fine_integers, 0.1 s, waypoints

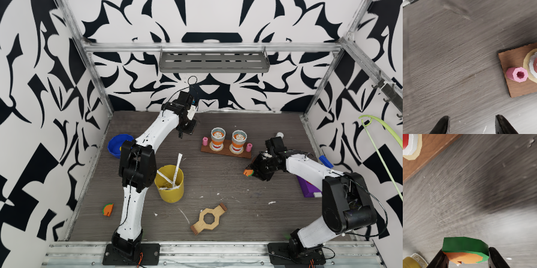R 316 -175 63, 28 42 -86, -53 -68 -50, 37. L 497 110 142, 43 -14 -89, -43 -90 -7, 43. Camera -151 59 883, 64 -1 -77, -1 -100 1
31600,-17516,6260,-24872,8378,-1852,3707,49703,11040,14211,29406,-6853,7206,4267

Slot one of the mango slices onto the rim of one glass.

38155,-17091,11142,-24499,4571,-6483,3582,47528,18496,13835,30673,-6259,5836,4382
